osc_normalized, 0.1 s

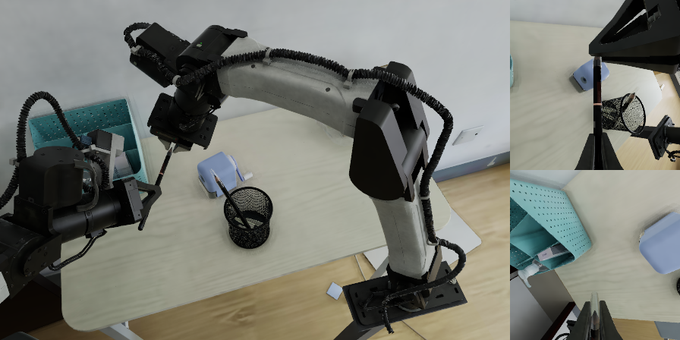R 314 49 171, 16 36 -92, -39 -83 -39, 9. L 228 94 168, 46 -67 -59, -34 -74 58, 6. Camera -122 2 740, 52 -13 -84, -23 -97 0

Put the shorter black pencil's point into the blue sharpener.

[0.036, -0.019, 0.002, 0.000, 0.000, 0.000, 0.97, -0.015, 0.006, 0.002, 0.000, 0.000, 0.000, 1.00]
